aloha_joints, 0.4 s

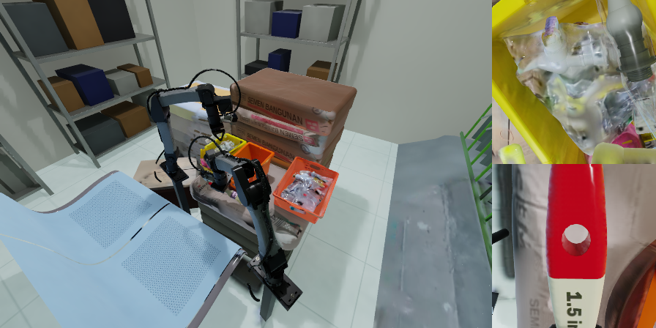R joints 81 119 96 -57 8 -30, 96 29 63, 17 15 -97, 92 33 21, 20. L joints -41 91 99 -91 -9 -16, 232 232 229, 18 4 -98, -40 -91 -11, 75. Camera -290 -566 841, 50 56 -66, 74 -67 0
[-0.713, 1.583, 1.721, -1.595, -0.150, -0.286, 0.80, 1.410, 2.078, 1.672, -0.990, 0.146, -0.531, 0.21]

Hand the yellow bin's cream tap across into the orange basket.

[-0.720, 1.585, 1.718, -1.591, -0.161, -0.300, 0.36, 1.411, 2.098, 1.579, -0.901, 0.184, -0.527, 0.00]
